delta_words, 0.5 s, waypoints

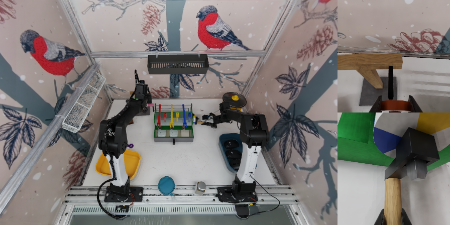R 243 804 597, -73 64 23, 0 -34 94, 18. L -171 642 706, -5 55 83, 100 0 6, 32. Camera 848, -1 75 66, 100 1 0

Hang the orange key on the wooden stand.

R right 0 tipaway 0 close 13 L left 4 down 2 away 6 ccw 1 close 6
